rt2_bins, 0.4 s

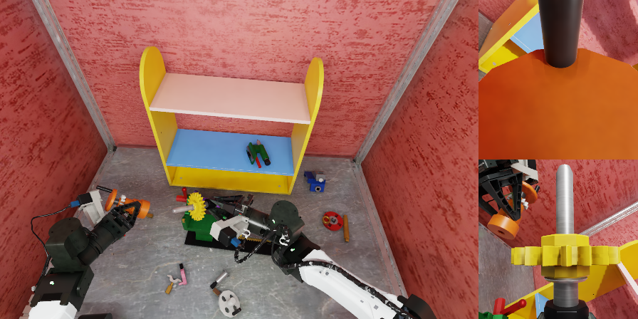R 270 29 328, 34 94 5, 47 -22 86, 27. L 288 259 256, 91 -36 -23, -4 -61 79, 43. Camera -60 -33 882, 66 0 -75, 4 -100 3

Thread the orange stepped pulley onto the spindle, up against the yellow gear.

0 128 128 128 128 128 128 255 126 123 139 135 111 123 255
